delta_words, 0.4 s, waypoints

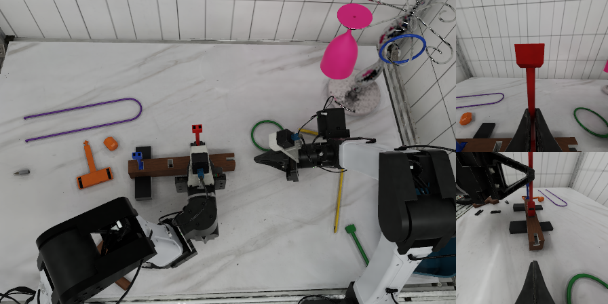R 125 780 349, -95 32 4, 4 0 100, 0. L -19 704 340, -10 -4 99, 99 -1 10, 8. Camera 849, 6 90 42, 100 -6 0

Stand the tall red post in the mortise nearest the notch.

R right 0 L right 2 away 1 tipaway 0 close 8
